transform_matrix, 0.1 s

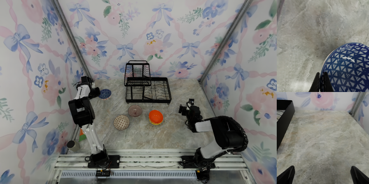R 385 -315 76, 90 -16 -40, -14 -99 8, 93. L 493 436 86, 43 -10 -90, 27 -93 24, 5. Camera -119 83 882, 63 0 -78, 0 -100 0
right matrix: 0.406 -0.143 0.902 0.385 0.011 -0.987 -0.162 -0.315 0.914 0.076 -0.399 0.076; gripper: 0.093
left matrix: 0.860 0.269 0.434 0.493 0.344 -0.934 -0.101 0.436 0.378 0.236 -0.895 0.086; gripper: 0.005

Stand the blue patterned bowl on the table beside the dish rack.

right matrix: 0.406 -0.143 0.903 0.385 0.011 -0.987 -0.162 -0.315 0.914 0.076 -0.399 0.076
left matrix: 0.853 0.244 0.462 0.499 0.339 -0.932 -0.133 0.432 0.398 0.270 -0.877 0.103; gripper: 0.000
